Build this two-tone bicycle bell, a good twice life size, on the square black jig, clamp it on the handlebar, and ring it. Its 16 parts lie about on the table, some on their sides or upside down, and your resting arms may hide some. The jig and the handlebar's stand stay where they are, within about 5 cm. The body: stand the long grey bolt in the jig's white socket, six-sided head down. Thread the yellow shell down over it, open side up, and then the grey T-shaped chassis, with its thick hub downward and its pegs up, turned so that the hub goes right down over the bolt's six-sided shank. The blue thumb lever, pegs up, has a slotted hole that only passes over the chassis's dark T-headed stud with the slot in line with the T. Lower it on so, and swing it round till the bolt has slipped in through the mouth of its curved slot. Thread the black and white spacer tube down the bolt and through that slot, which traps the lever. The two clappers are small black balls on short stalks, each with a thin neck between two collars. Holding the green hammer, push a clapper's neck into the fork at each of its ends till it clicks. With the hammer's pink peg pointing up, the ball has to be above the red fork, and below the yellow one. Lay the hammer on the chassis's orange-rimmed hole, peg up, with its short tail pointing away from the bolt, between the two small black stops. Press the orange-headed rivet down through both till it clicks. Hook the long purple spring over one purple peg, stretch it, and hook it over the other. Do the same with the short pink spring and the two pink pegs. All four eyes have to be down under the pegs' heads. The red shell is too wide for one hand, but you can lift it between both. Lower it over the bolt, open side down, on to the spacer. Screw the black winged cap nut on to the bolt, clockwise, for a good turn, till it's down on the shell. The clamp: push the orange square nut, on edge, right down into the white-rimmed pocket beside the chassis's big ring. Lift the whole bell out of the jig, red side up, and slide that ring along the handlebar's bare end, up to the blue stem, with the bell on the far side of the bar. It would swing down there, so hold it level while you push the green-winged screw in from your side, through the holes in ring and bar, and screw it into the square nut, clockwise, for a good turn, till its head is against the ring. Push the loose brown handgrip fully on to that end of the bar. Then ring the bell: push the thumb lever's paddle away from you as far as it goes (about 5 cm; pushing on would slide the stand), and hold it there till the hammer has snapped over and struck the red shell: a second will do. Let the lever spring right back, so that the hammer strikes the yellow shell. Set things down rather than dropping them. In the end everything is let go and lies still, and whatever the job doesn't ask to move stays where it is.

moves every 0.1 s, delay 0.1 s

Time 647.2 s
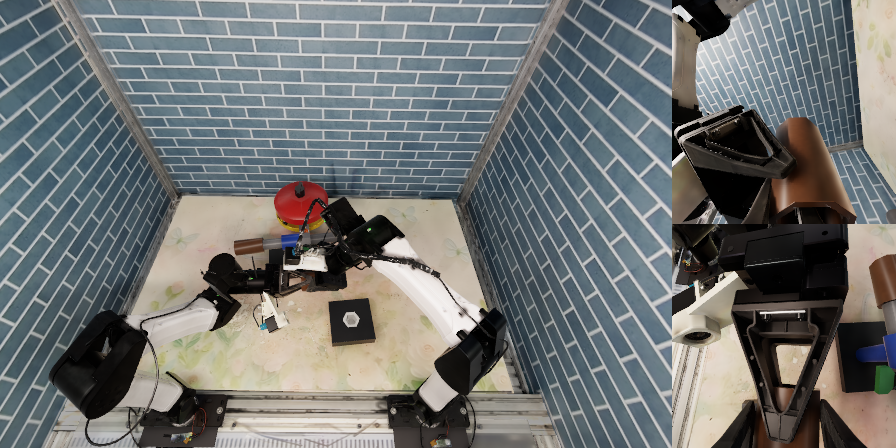C551 R487660339438579498488494599045 L489657338600493501506595529014

R494491495499498504490 L495502499500500501514
R494491495500498504490 L493502500
R494491496500498504490 L485503500
R495491495499498504490 L479506500500500501493
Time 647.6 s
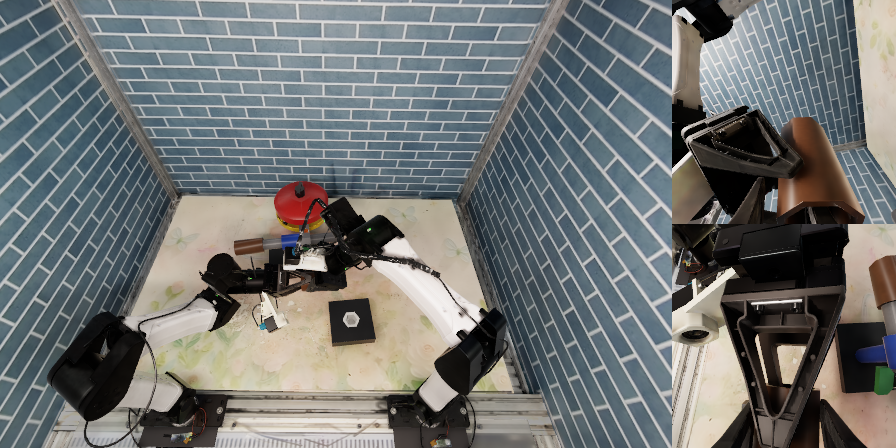C551 R487660339438578498488493599045 L489656338600492501507595530026

R496492495499499504490 L472507498499500501493
R500495496 L469508497
R505499498 L471509498
R511502499498502496490 L473513500496500502500
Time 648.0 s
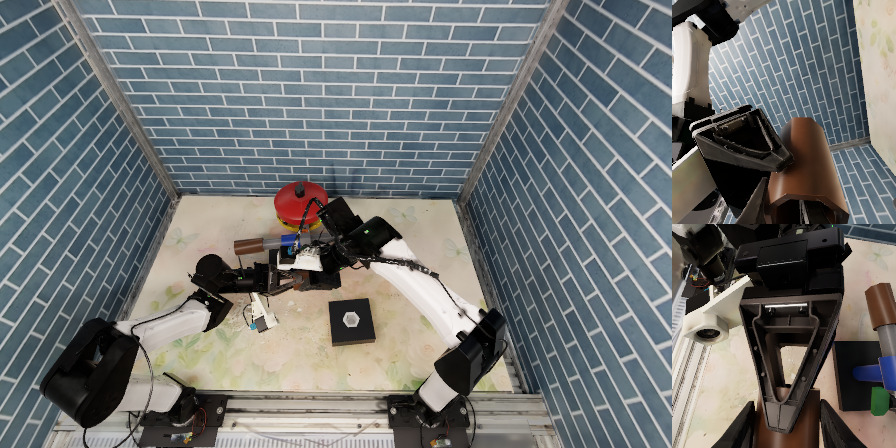C551 R482657338432573496485491598045 L483654337600491500509594534020

R513504500498503495490 L500500500500500500500
R512504500499503495490 L500500500
R510504500499502496490
R506503502501502497490 L496500504
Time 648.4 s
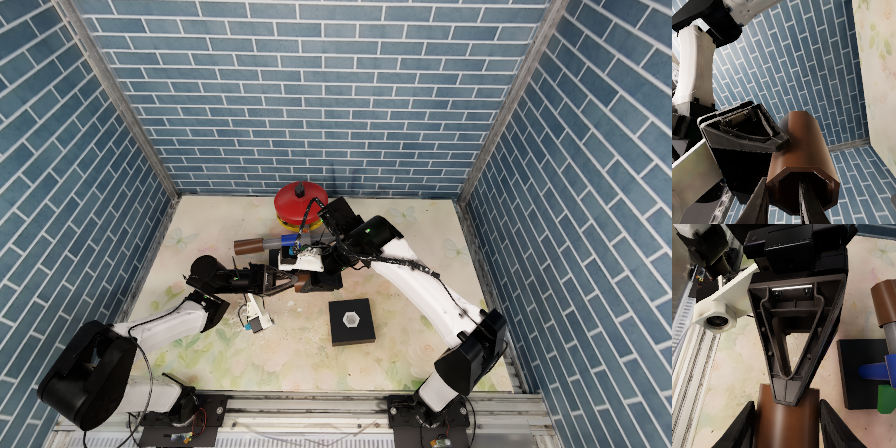C551 R484657337433574494485494599045 L481654337600491499509594533020

R504503503502502497490 L496500504
R504503503502501498490 L496500504
R504503503502501498490 L483501504
R503502503 L472502503
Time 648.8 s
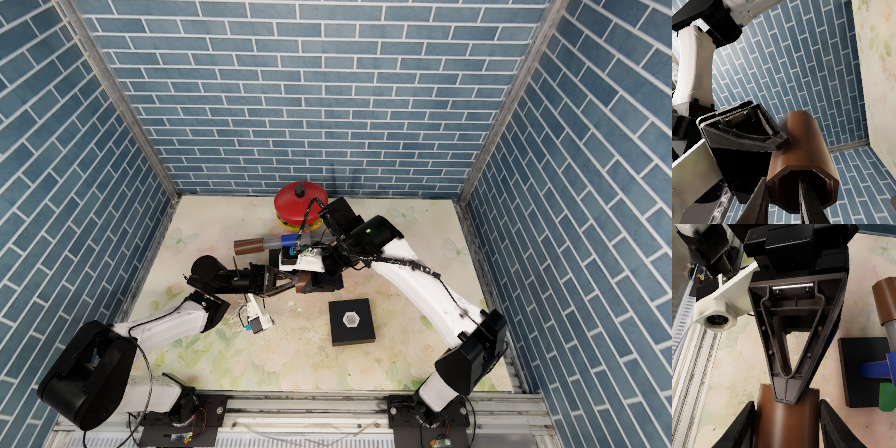C551 R484657336434575495486494599045 L481655337600491499509594533020

R502503502 L467503501
R501504502 L476502495
R500507503 L481497490504504499500
R500508503 L482495490505504499500
